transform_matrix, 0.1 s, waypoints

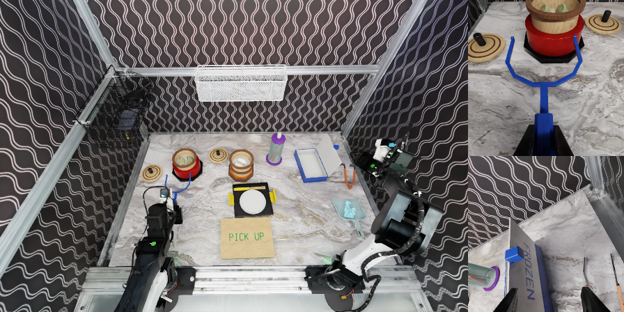R 433 -473 167, 87 16 -46, -11 -85 -52, 55. L 255 309 90, 86 4 -52, 5 -100 0, 16. Camera -124 53 879, 62 1 -78, 0 -100 -1
right matrix: 0.472 -0.115 0.874 0.433 -0.507 -0.847 0.163 -0.473 0.721 -0.520 -0.458 0.167; gripper: 0.055
left matrix: 0.515 0.051 0.856 0.255 0.026 -0.999 0.043 0.309 0.857 0.000 -0.516 0.090; gripper: 0.016

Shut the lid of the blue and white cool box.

right matrix: 0.469 -0.068 0.881 0.436 -0.629 -0.726 0.278 -0.453 0.620 -0.684 -0.383 0.163; gripper: 0.040
left matrix: 0.488 -0.006 0.873 0.260 -0.005 -1.000 -0.004 0.301 0.873 -0.002 -0.488 0.087; gripper: 0.000
